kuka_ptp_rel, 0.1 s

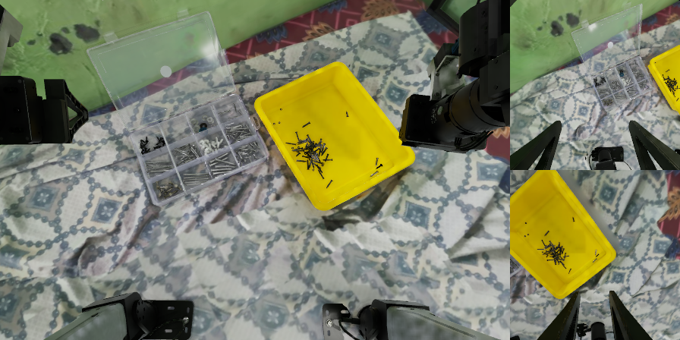R joints -3 86 89 -76 5 6, 311 -261 215, 27 -11 -96, -17 -98 6, 40. L joints 13 79 103 -86 6 11, 280 279 317, 49 1 -87, 2 -100 0, 92. Camera 93 1 622, 35 1 -94, 2 -100 -1

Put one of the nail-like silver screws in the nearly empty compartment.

R: PTP_REL {A1 0.62, A2 2.24, A3 -0.12, A4 0.38, A5 0.68, A6 1.83}
R: GRIP(29.9)
